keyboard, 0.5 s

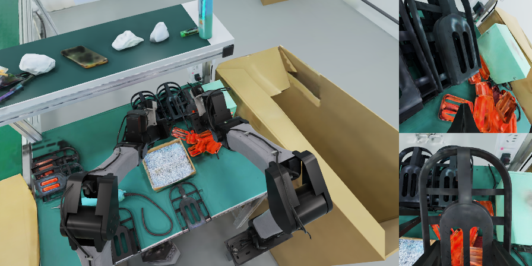R -9 678 488, -37 64 67, 88 0 48, 58. L -118 743 493, 51 50 70, 79 -59 -15, 0. Camera 818, -1 85 52, 100 1 0

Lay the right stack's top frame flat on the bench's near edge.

R> d52 f17 s84 k11 e2 l6 x42 L> a36 r18 s40 k4 q3 j5 z57
